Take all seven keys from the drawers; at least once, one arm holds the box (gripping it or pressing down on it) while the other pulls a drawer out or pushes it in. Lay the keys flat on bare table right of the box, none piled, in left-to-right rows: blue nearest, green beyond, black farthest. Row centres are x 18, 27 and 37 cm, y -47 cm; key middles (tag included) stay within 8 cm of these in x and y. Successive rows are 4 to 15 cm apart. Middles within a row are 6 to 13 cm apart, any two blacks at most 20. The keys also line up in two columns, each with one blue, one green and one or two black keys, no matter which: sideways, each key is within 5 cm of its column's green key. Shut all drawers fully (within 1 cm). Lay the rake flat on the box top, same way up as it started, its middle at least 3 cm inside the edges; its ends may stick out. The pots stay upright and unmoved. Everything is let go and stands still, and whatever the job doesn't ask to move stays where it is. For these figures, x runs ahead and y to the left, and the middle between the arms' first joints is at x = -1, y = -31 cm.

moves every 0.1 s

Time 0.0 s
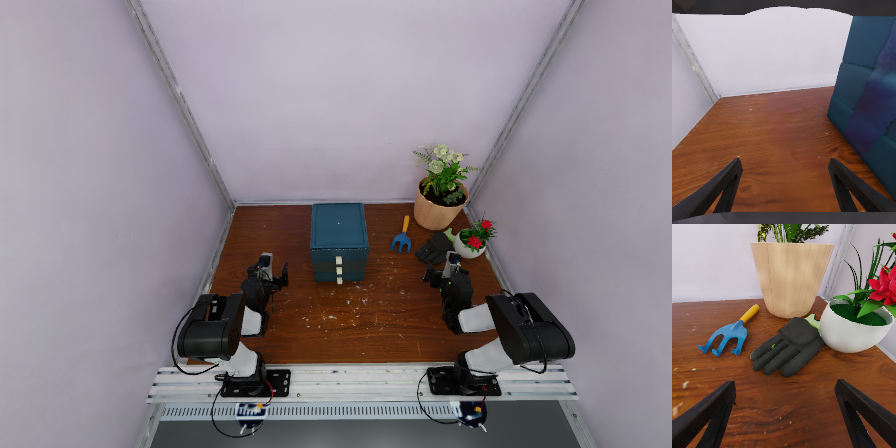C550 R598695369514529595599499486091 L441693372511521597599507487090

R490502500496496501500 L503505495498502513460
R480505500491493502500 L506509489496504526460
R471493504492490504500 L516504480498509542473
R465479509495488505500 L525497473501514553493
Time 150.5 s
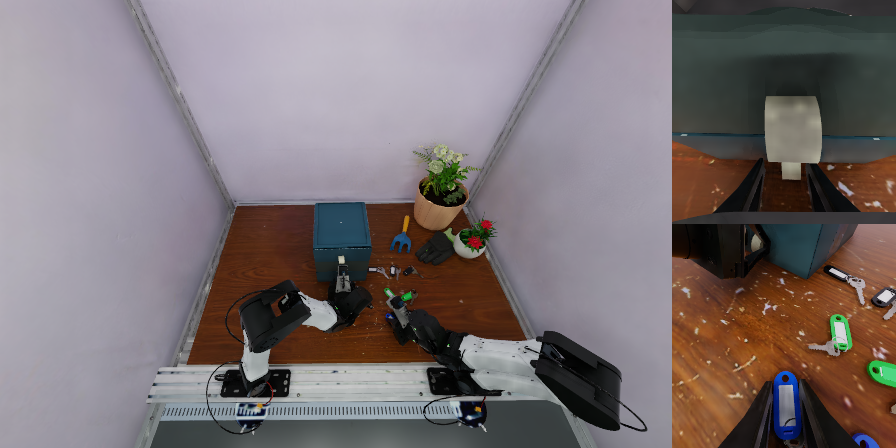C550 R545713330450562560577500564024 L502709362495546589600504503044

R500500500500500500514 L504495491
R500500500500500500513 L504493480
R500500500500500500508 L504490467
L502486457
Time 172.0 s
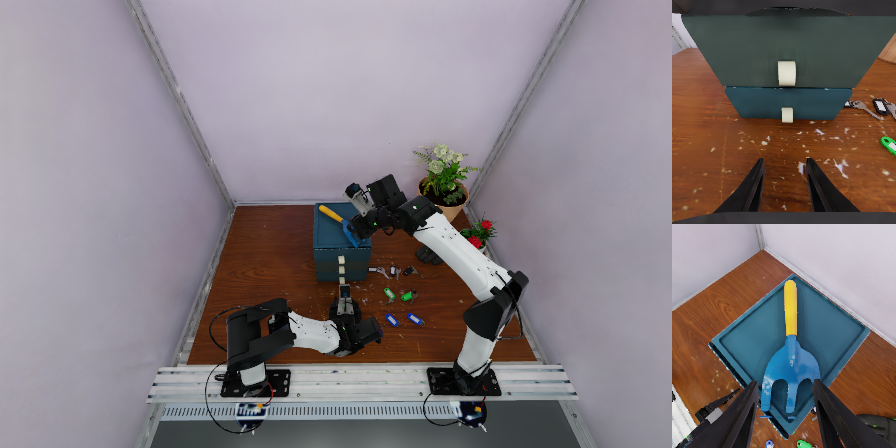C550 R514644378450573547570502572049 L504703341496544589600502503044

hold
hold
hold
hold
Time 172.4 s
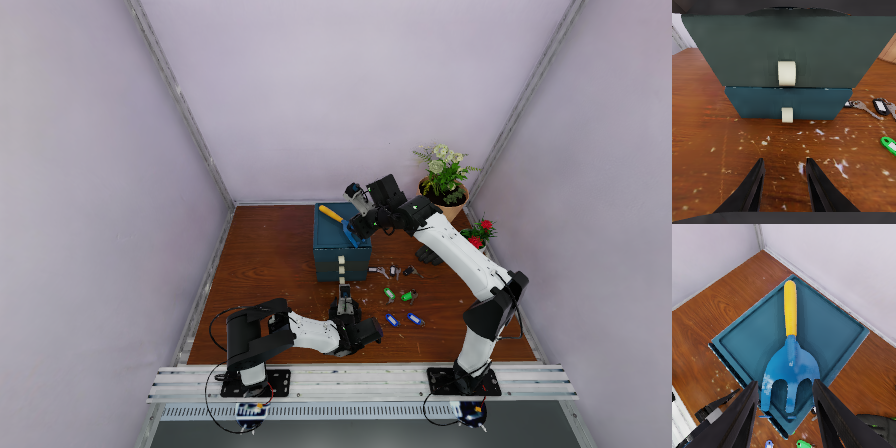C550 R514644378450573547570501572049 L504703341496544589600502503044

done
